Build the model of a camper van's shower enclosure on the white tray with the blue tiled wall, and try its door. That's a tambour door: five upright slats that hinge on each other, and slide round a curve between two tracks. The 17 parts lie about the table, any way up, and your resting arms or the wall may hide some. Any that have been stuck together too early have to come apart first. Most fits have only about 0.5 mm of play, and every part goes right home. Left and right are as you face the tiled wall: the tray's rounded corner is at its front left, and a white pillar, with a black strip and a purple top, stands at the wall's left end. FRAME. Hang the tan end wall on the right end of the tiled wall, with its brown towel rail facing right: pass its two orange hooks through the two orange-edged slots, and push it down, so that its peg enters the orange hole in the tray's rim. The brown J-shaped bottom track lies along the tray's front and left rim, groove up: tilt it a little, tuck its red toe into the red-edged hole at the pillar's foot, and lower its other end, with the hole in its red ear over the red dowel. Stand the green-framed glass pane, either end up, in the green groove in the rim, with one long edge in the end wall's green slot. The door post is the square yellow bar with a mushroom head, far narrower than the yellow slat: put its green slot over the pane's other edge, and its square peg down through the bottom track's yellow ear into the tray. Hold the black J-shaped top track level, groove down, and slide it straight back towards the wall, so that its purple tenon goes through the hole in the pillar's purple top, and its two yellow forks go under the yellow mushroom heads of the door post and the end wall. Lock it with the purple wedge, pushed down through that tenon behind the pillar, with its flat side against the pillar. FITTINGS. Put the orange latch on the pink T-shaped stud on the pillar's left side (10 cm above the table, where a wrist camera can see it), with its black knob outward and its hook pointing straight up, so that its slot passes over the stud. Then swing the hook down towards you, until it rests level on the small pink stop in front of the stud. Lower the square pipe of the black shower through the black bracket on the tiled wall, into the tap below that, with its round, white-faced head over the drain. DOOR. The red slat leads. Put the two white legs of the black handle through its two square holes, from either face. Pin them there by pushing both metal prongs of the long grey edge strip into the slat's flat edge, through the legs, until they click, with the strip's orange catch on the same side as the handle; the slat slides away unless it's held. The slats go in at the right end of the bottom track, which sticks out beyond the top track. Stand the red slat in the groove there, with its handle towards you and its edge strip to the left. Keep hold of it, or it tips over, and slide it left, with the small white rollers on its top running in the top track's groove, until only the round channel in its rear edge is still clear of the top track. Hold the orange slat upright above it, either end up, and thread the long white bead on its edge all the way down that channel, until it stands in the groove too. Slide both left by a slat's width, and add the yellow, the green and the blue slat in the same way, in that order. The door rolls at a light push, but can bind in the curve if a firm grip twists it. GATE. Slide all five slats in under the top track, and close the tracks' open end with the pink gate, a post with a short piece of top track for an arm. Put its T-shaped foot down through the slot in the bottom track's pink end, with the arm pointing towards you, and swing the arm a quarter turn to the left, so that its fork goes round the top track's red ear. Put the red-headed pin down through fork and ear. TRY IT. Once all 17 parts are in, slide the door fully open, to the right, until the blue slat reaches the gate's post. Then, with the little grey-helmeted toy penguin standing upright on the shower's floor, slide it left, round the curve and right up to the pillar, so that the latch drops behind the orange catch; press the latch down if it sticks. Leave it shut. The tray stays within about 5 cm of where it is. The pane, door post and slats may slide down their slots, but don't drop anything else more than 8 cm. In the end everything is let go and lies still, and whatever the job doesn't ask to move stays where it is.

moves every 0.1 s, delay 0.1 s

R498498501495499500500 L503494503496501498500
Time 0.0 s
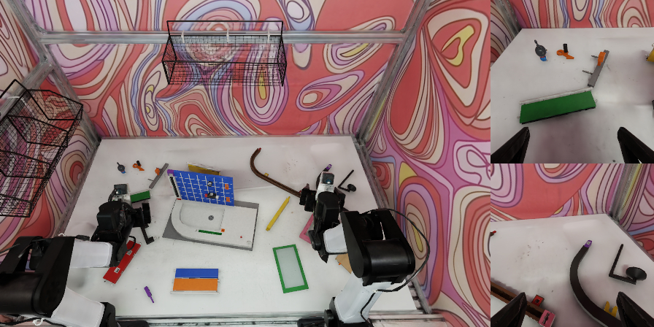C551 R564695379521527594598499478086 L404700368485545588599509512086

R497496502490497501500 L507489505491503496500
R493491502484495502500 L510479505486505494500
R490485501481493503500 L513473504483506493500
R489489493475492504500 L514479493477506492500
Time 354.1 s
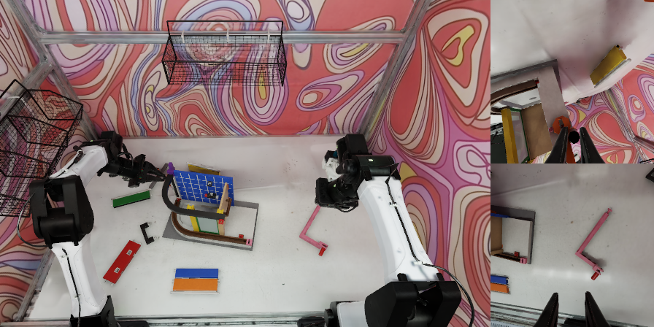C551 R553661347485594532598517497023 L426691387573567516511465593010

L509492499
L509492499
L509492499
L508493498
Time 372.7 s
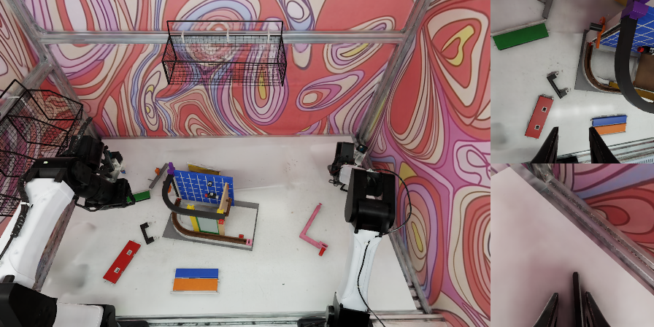C551 R601713411553568551570499429023 L417663347517594529598482498028

R503500505
R502500504500500500477
R502499504500500500477
R502500502500500500492
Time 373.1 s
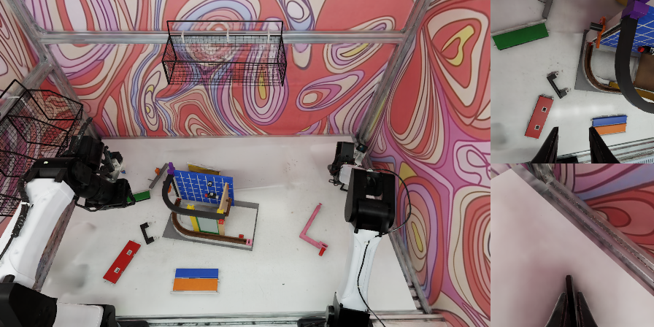C551 R602713412553568552570499429007 L417663347517594529598482498028

R501502499499500500494
R501501499499500500494
R501501499499500500494
R501495499
R500488499
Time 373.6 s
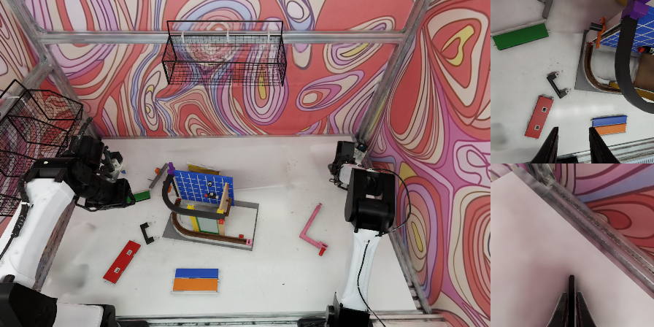C551 R602713412553568551570499429007 L417663347517594529598482498028

R500477499
R499466500
R499467501
R499468502503500499494
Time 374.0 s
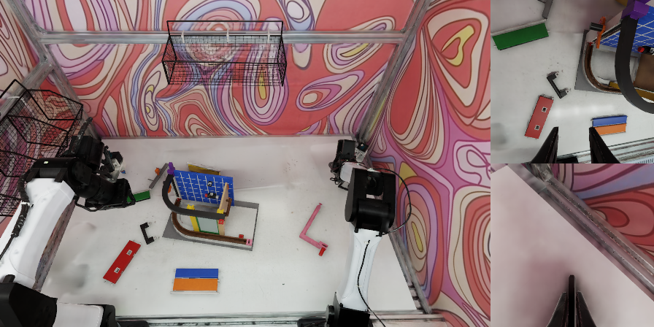C551 R602712411552571548570496429007 L417664347517594528598482498028

R499470502504500499494
R500471503505500499494
R500471504506500499494
R500470505506500499494
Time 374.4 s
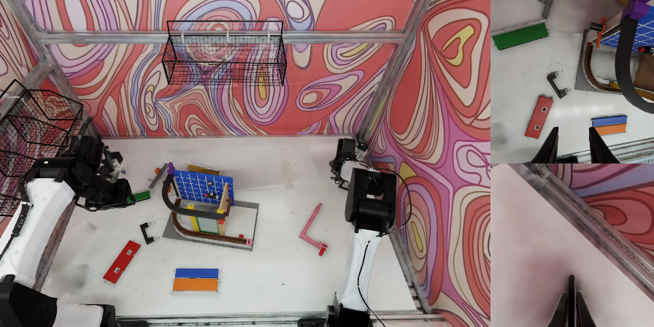C551 R602711411552571547570496429007 L417664347517594528598482498028

R500473505506500499494
R500482503504500499494
R499494502
R499503501
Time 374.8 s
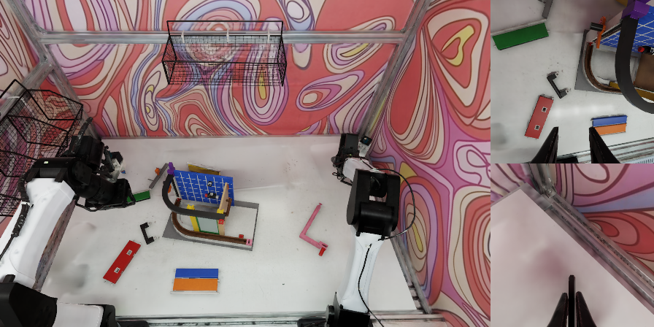C551 R602703412553568551570499429007 L417664347517594528598482498028

R499505500
R499505500
R500505500
R500504500
R500504500
R500504500
R501504500
R501504500
R500504500
R492502496495497498494
R484499493492494496494
R476496486487490494494
R468492481483486492494
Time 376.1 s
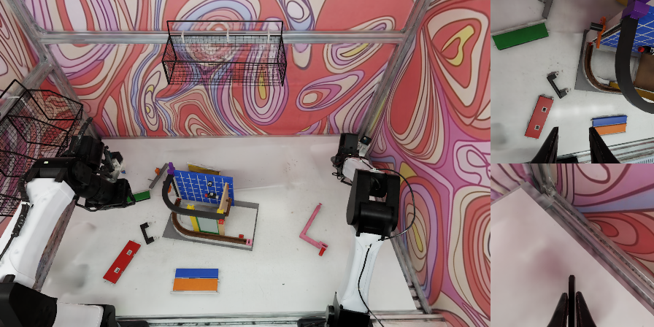C551 R600704411553569550572495431007 L417664347517594528598482498028

R466488476481484491494
R468482472480483490494
R471479470481483490494
R472481468480483490494
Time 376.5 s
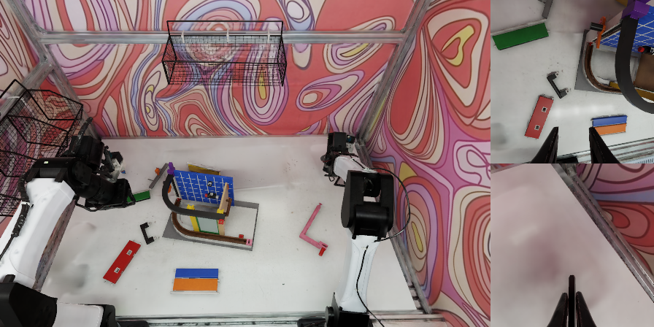C551 R589701407550573547583477449007 L417664347517594528598482498028

R471485466479482490494
R471487465479481490494
R471487464479481490494
R472486464480481490494
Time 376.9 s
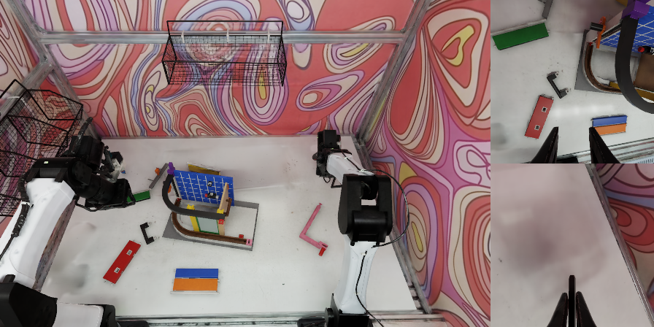C551 R580698401548576544587464467007 L417664347517594528598482498028

R473485465481480490494
R473485464481480490494
R474486464481480490494
R474486464481480491494
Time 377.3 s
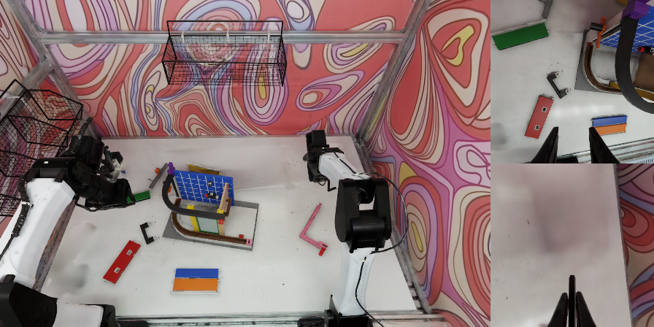C551 R571695395546579541588454490007 L417664347517594528598482498028

R475486462481479491494
R475486461481479491494
R476486461481479491494
R476486462482478491494
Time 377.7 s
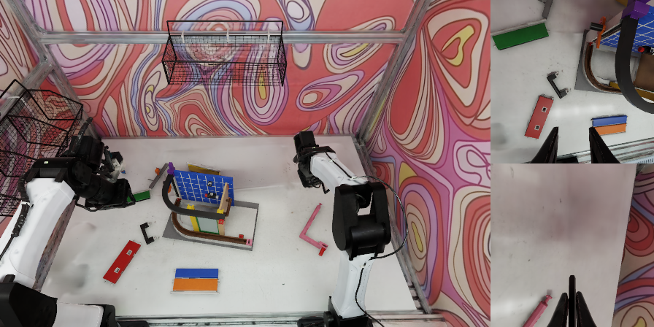C551 R561691388543581539584448515007 L417664347517594528598482498028

R477486461482478491494
R478486460483478491494
R479485460483478491494
R479486460483477491494
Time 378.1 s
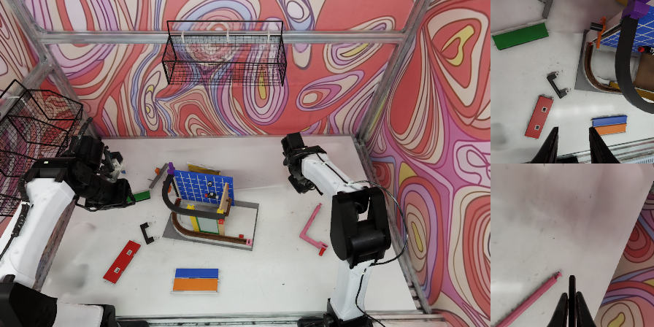C551 R551687380540584538573446543007 L417664347517594528598482498028

R480487460483477491494
R480487460483477491494
R481487459484477491494
R482487459484476491494
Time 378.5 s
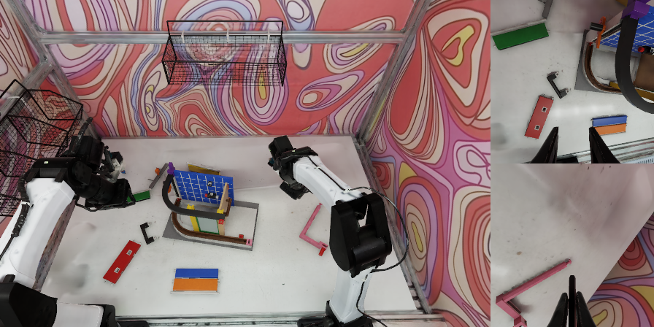C551 R543684372537585537557448564007 L417664347517594528598482498028

R482487459485476492494
R483487459485476492494
R484488459484476492494
R484489459484476492494
